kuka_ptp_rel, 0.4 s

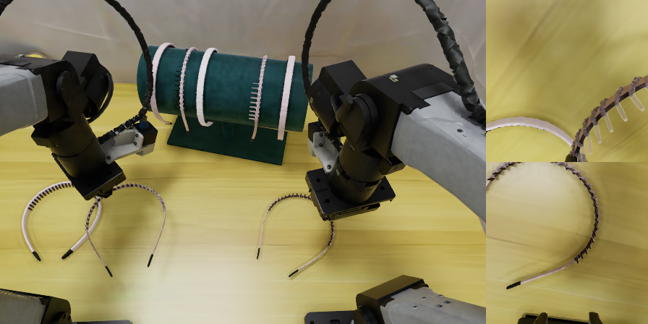R joints 19 66 50 -74 0 7, 159 -177 113, 1 0 -100, 21 -98 1, 26. L joints -10 84 54 -60 0 40, 228 188 71, -1 0 -100, -77 -64 1, 3. Camera -58 -21 592, 54 -4 -84, -4 -100 2

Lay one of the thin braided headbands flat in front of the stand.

R: GRIP(25.7)
L: PTP_REL {A1 -3.21, A2 2.06, A3 2.12, A4 -0.32, A5 -0.03, A6 5.61}
L: GRIP(0.0)
